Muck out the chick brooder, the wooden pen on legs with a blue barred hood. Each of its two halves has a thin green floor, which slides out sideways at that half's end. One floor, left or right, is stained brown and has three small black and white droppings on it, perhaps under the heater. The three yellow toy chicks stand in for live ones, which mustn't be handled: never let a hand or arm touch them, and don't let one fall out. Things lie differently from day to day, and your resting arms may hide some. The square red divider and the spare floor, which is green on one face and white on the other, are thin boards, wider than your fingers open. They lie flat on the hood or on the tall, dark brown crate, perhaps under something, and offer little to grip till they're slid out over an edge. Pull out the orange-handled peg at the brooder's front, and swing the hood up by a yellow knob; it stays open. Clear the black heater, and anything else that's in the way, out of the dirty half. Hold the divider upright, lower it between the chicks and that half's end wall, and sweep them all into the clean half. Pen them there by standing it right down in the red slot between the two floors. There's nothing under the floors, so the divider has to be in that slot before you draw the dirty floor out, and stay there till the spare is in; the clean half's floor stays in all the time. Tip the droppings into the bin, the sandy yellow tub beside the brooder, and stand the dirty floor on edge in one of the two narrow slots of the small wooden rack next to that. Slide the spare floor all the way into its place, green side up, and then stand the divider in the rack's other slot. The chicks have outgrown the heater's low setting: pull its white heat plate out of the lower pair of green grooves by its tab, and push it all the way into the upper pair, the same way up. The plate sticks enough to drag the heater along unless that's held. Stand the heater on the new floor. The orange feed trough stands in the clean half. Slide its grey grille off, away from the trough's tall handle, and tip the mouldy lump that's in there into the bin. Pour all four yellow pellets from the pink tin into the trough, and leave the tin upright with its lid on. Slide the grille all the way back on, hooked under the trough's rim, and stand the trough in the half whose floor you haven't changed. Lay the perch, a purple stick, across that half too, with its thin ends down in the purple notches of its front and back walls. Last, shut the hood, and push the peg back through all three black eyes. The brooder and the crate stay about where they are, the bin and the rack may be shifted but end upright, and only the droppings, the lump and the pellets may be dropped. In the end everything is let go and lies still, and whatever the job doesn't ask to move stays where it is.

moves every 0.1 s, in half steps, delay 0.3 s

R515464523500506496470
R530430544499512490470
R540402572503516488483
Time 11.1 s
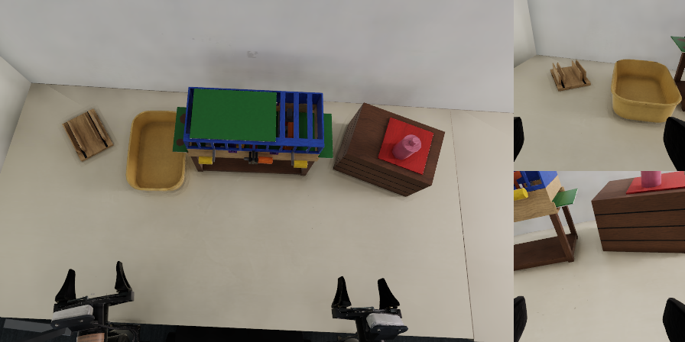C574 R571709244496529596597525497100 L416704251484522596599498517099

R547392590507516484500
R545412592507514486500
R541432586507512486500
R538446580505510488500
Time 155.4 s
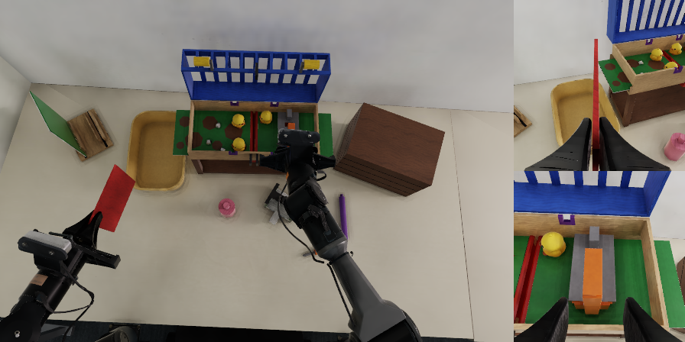C574 R530689321500568574600501499040 L429668276526542587596500472004

R500470506508500504500
R498470506508500504500
R498474506508500502500
R498478504506500502500
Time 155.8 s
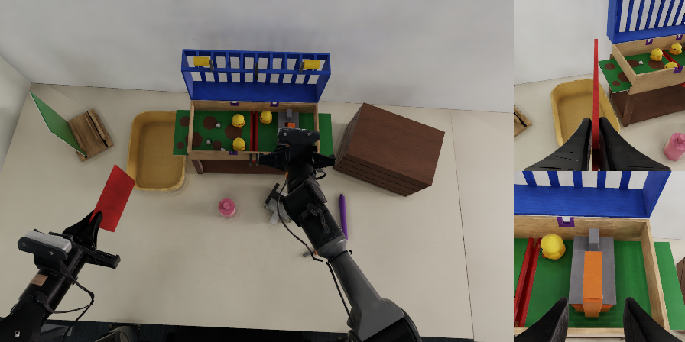C574 R530689322500567574600501499040 L429668276526542587596500472004

R498484502
R498490500
R500494500
R500496498
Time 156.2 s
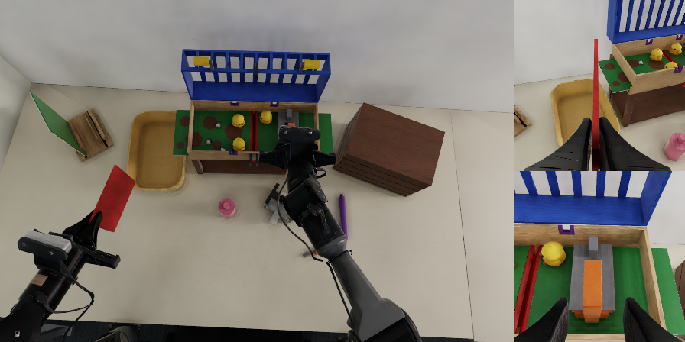C574 R530687323501566575600501498040 L429668276526542587596500472004

R500496498
hold
hold
hold
hold
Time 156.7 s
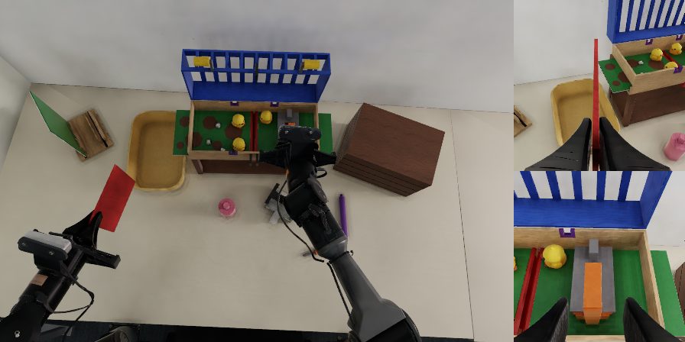C574 R530686323500565576600501498040 L429668276526542587596500472004

R497514516
R495524526
R494532534500498500500
R498532530
R504530530
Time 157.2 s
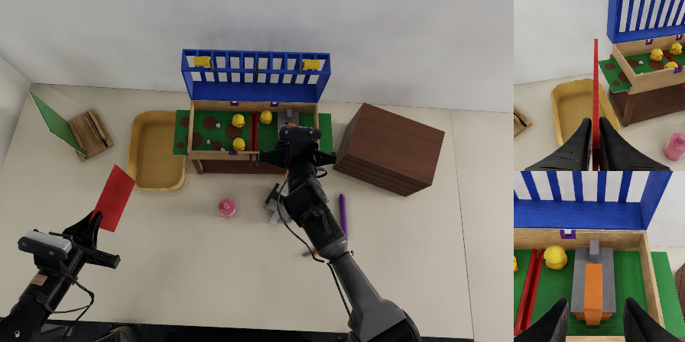C574 R529686324499564576600502499040 L429668276526542587596500472004

R505524526
R505520526
R505520524
R507520522
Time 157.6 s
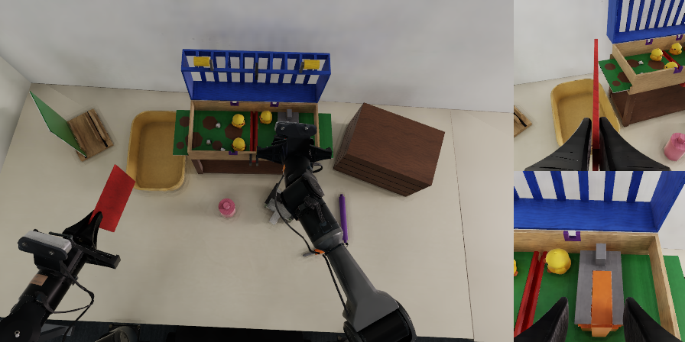C574 R528689327499565576600502500040 L429668276526542587596500472004

R507522522
R507522522
R507518518
R507512512
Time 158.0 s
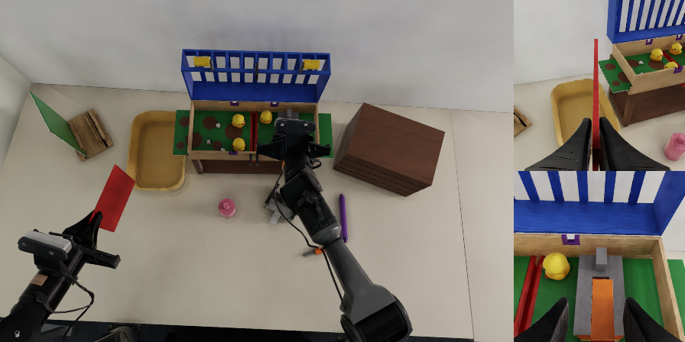C574 R528691329499564576600503500040 L429668276526542587596500472004

R506510508
R504510508
R504510508
R506510508
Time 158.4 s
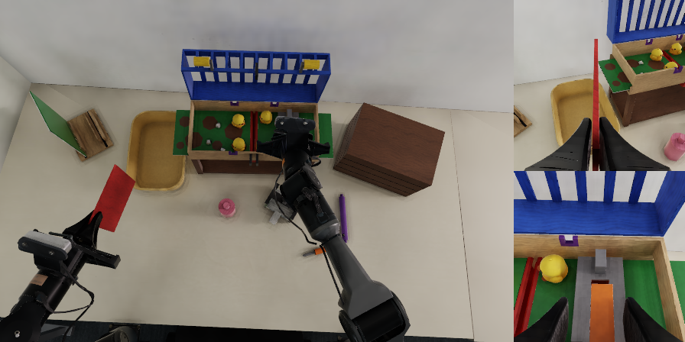C574 R529692331499565576600503499040 L429668276526542587596500472004

R504508506
R504506504
hold
hold
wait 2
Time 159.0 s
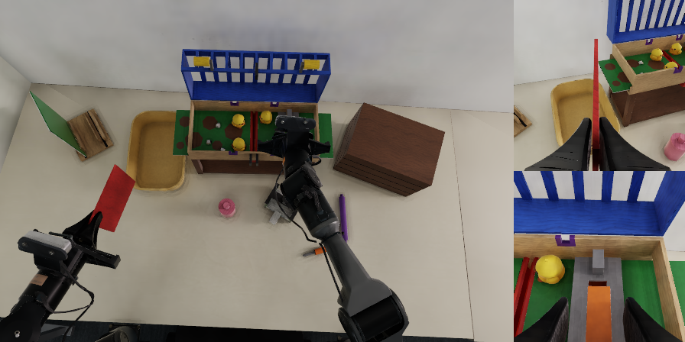C574 R529694332499565576600502499040 L429668276526542587596500472004

R500500500500500502460
R498500500500500502460
R500500500498500500475
R500500498498500500485
R500500498498500500485
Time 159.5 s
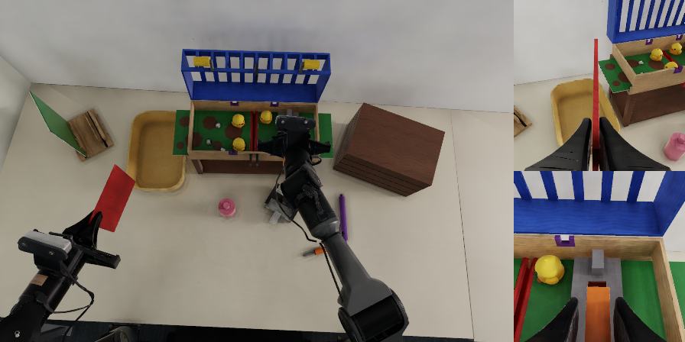C574 R529694332499565576600502499021 L429668276526542587596500472004

R500500498498500500485
R502476498 L507486526500506500496
R502454496 L517472551502512500496
R502434496 L522462569502516500496
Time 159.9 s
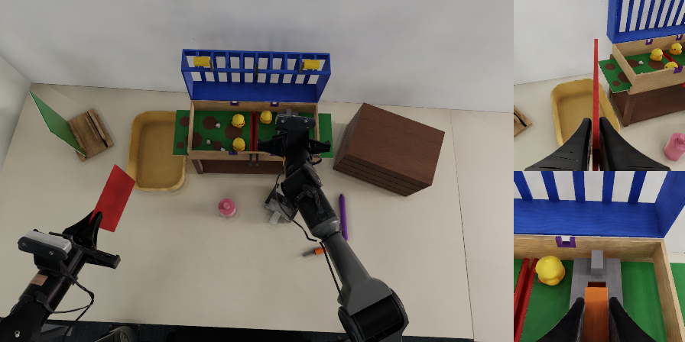C574 R529693332499565576600502500016 L429668276526542587596500472004

R504424496 L524462575502518500496
R504424496 L528466579502518500496
R504428496 L532470578504518500496
R504454498 L540476578504518500496
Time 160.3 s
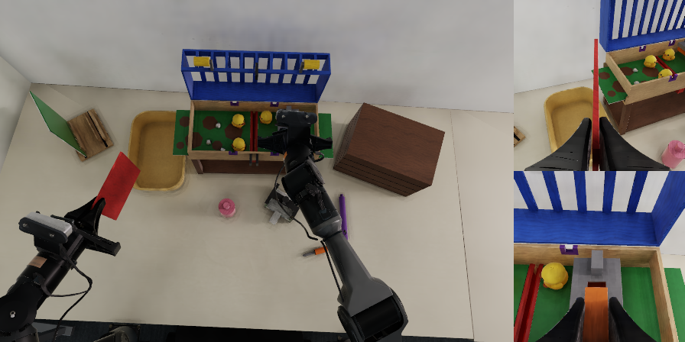C574 R529687332499566576600502500016 L432665284532542585594500465004

R504478498 L544478576504518500496
R504496498 L546482576504518500496
R504502500 L550488573504516500496
L554492573504516500496
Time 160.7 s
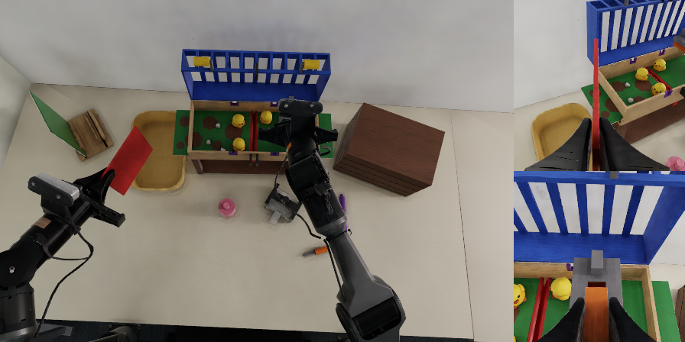C574 R529676332498565576600502500016 L437662297541543581589499455004

L556494571504516500496
R525496481498498498490 L560498567504516500496
R550494465494494498490 L564500565504516500496
R568488452490490497490 L565502561504516500496
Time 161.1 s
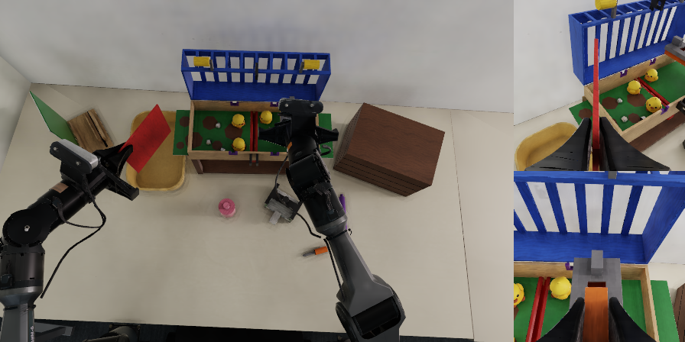C574 R529676332499566575600502500016 L445661309549543576585499447004

R567478446494488498490 L567506556504514500496
R563476440496486500490 L571510554504514500496
R559482437496486500490 L571512552504514500496
R553484435498486502490 L575514548504514500496
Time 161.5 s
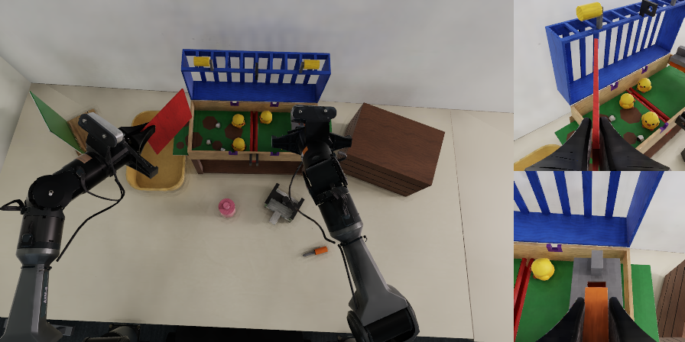C574 R538678326498571571600500502016 L455663320556543571579499439004

R548486433498486502490 L575516544504514498496
R546488431500486502490 L576516542504514498496
R542490430502486504490 L552508527504510498496
R540494428504488504490 L527498513
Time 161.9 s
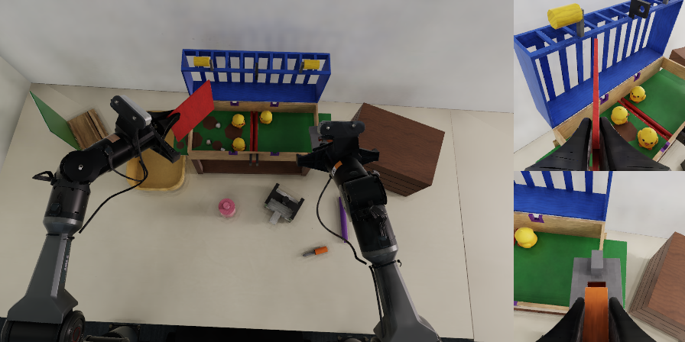C574 R549676316494574567600500509016 L466667329561543567574499433004

R536494426504488504490 L510490503
R532498424506488504490 L506484500
R528500422508488504490 L504486500
R524502421508490504490 L504490498
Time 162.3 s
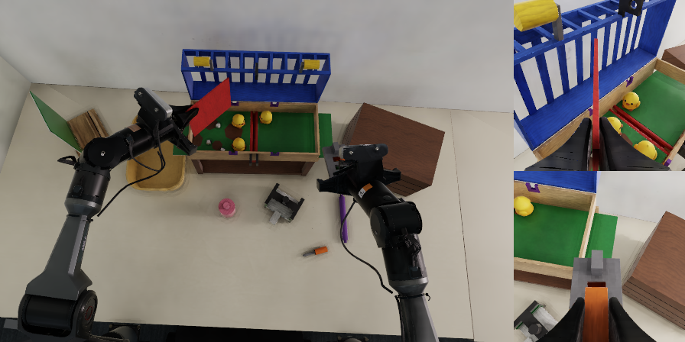C574 R558676302488576564599501516016 L474671334565542563570498429004

R520506421510490505490 L502492498
R518510421512492505490 L502494498
R514510427514492503490 L502496498
R507506450512494503490 L500496498
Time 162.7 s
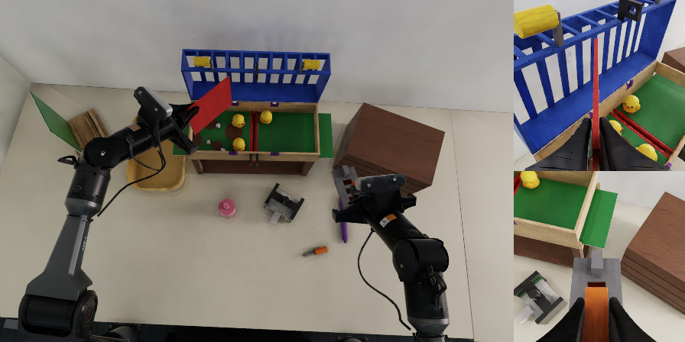C574 R563677290484575564598502522016 L474670334565541564570499429004

R504506460512496503490 L500496498
R502508466512498503490
R502508466512500501490
R500506472512500501490
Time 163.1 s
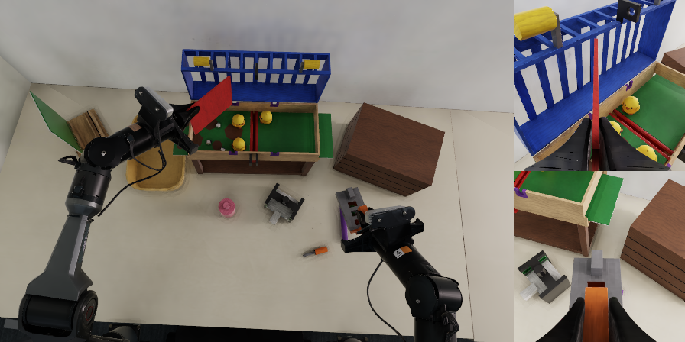C574 R566680278480572567596503526016 L474670334565541564570499429004

R501504478510500501490
R501502484508500502490
R501502486508502502490
R501502486508502502490
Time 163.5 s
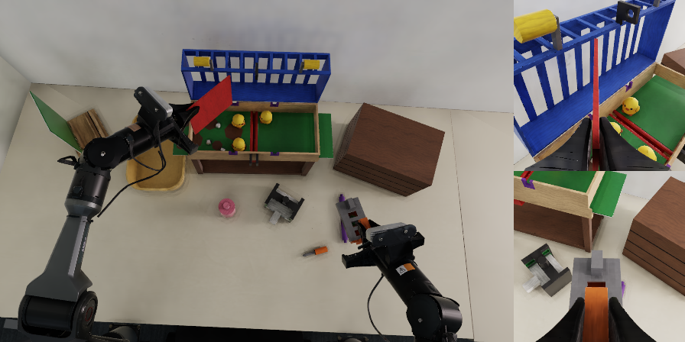C574 R566682272478569569596502528016 L474669334565541564570499429004

R501504486508502502490
R501502488506500502490
R500500494506500502490
hold
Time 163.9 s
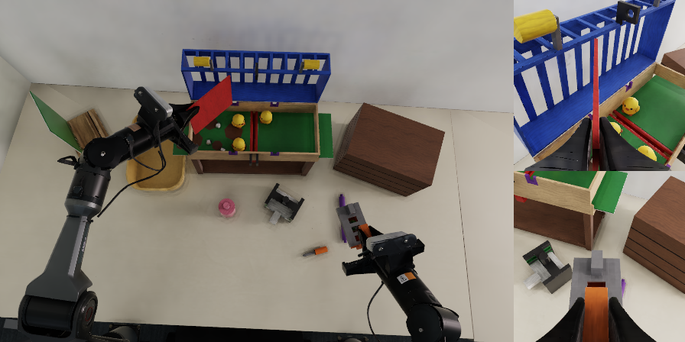C574 R566683269478567571596502528016 L474669334565541564570499429004

hold
hold
hold
hold
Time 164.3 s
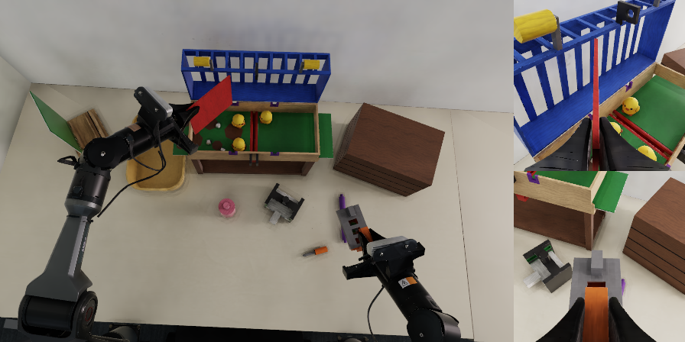C574 R566683268478566571596501529016 L474669334565541564570499429004

hold
hold
hold
hold
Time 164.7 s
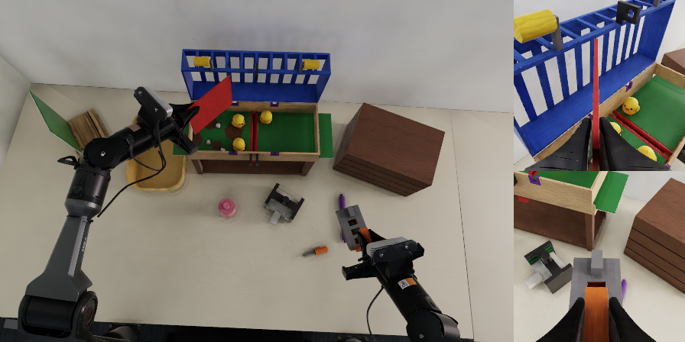C574 R566683268477566572596502529016 L474669334565541564570499429004

hold
L500508500
L500518502500498502496
L500536502
L500550502
L500560502
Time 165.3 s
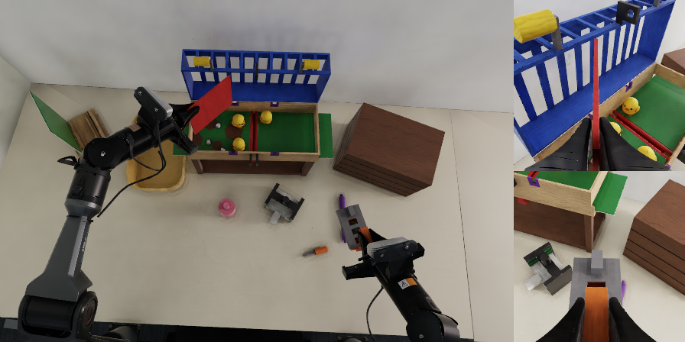C574 R566683268478565573596501528016 L474669334565541564570500429004

L500560502
L500542502
L502526502
L512516495
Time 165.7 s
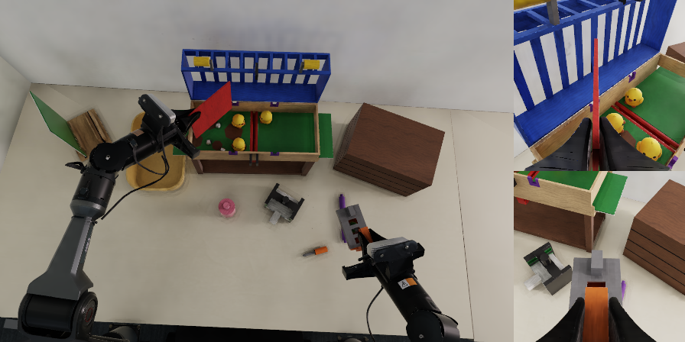C574 R566683268477565573596501528016 L474676334564541565571500429004

L521514489
L529514482
L531508478
L527504479
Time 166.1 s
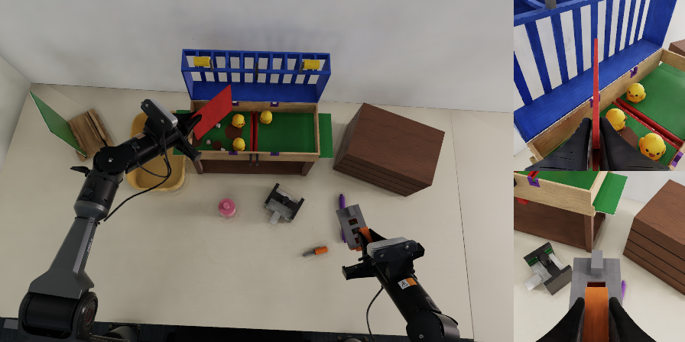C574 R566683268478565573596501528016 L475680333564541565571501430004

L523504481
L519504485
L513504489
L512506491
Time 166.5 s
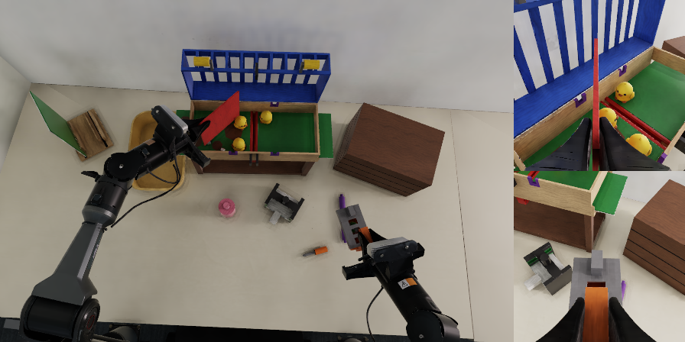C574 R566683268478565573596501528016 L480680330564541565571501429004

L513506489
L515506487
L517506487
L512504491
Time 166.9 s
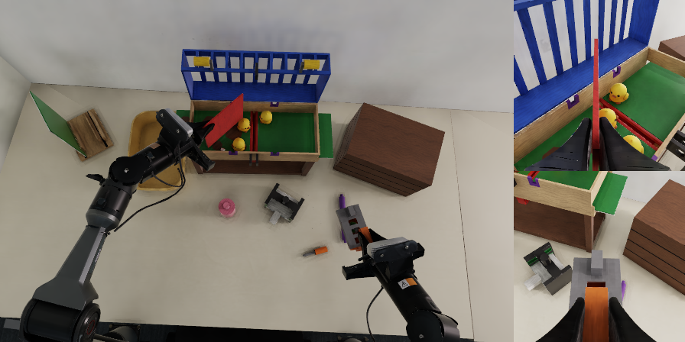C574 R566683268478565573596501528016 L482680329564541565571502429004

L506504496
L502506498
L502506498
L502506498
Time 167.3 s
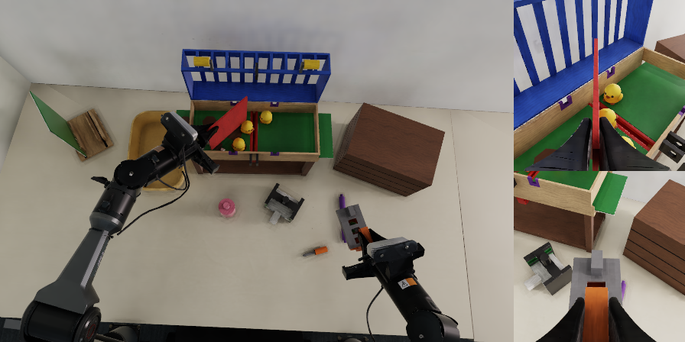C574 R566683268478565573596501528016 L484680327564541565570502429004

L500506498
L500504498
hold
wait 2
L510500497498494498496
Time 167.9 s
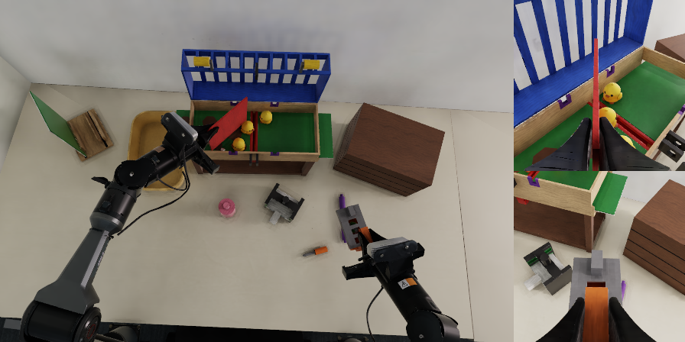C574 R566683268478565573596501528016 L484681327564541565571501429004

L518500497498488498496
L522500499498482498496
L518500501500478500496
L512498503502478502496
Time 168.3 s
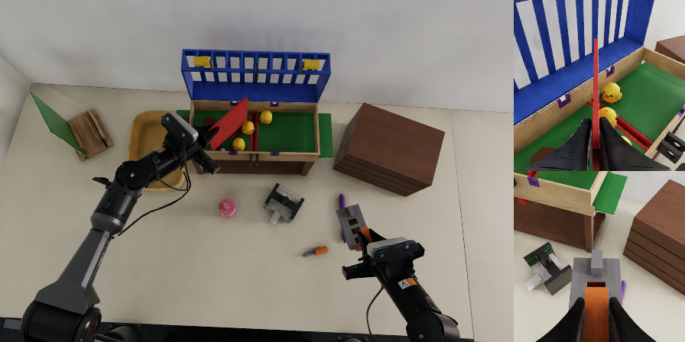C574 R566683268478565573596501528016 L485681327563541566573499431004

L508498506502480502496
L506496506502482502496
L504496506502484502496
L504494506504484502496
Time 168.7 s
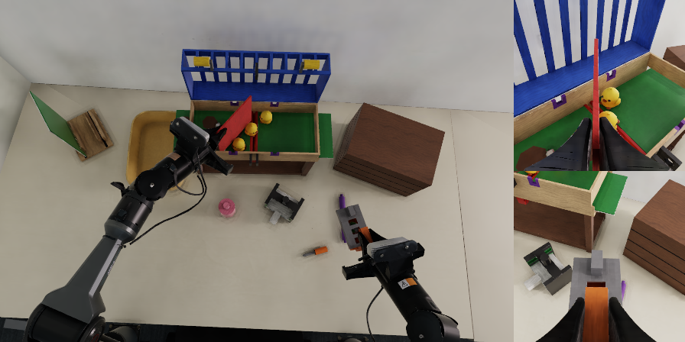C574 R566683268478565573596501528016 L489681326555542572580498440004

L506494506504486502496
L506492504504488502496
L508492504504488502496
L508492504504490502496
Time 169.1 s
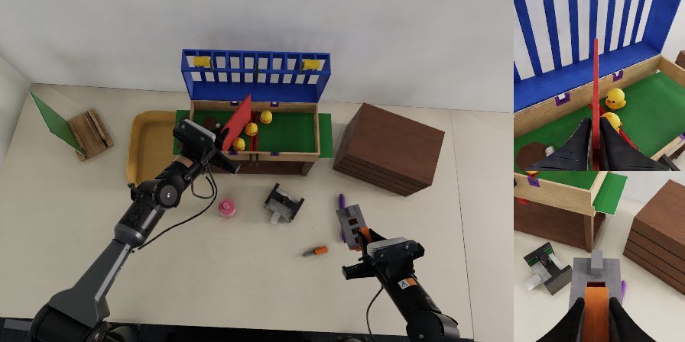C574 R566683268478565573596502528016 L490682326549542576585497447004

L510492503502490500496
L512492503504490500496
L512492505504488500496
L512494505502488500496
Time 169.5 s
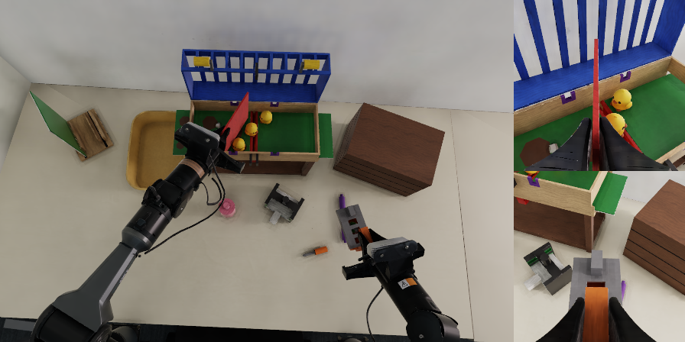C574 R566683268478565573596502528016 L490682326542543580589500453004

L512496505502488502496
L510498507502488502496
L512498505502486502496
L514498505502486502496
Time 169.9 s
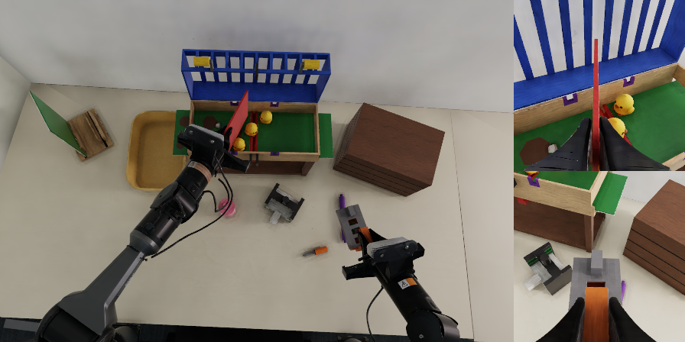C574 R566683268477565573596502528016 L491681326537542583591499460004

L512498505502486502496
L514498507502482500496
L516498507502478500496
L518498507502474502496
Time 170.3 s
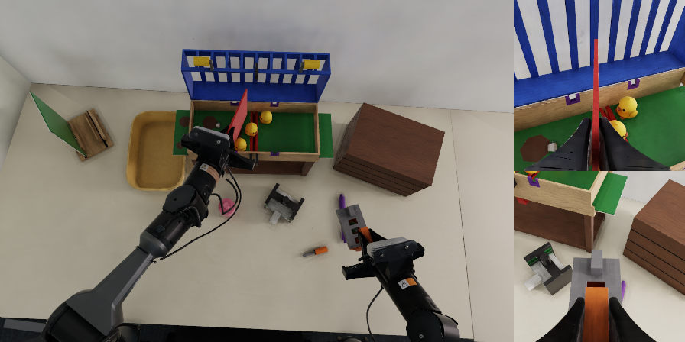C574 R566683268477565573596502528016 L493681327530542585594499467004

L516498505502472502496
L514498505504472502496
L512498505504472502496
L514498505502472502496
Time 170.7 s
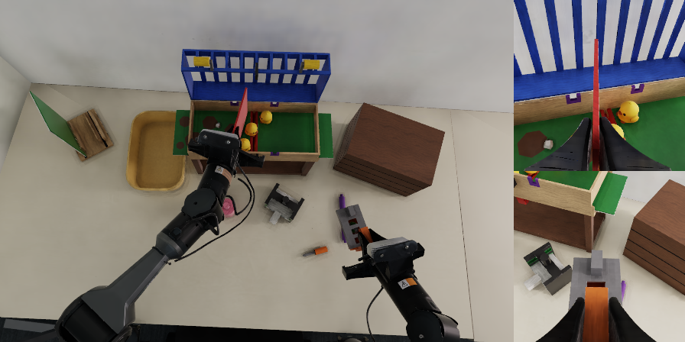C574 R566683268478565573596502528016 L495681327520542588598498479004

L512496503502472504497
L506496504502480504497
L498498504502488504497
L490502507502494496497
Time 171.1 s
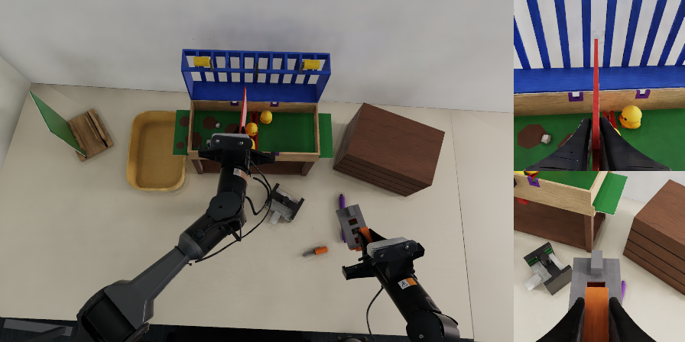C574 R566683268478565573596502528016 L499681327506542591600498495004

L490506507501496488497
L488510507501498484496
L488512505503500482497
L492506504503500490497
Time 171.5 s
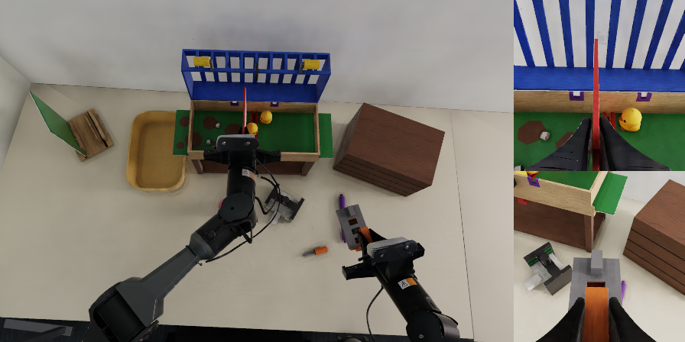C574 R566683268478565573596502528016 L499682327502542591600497500004

L496500504
L508496504
L520496505
L528494504
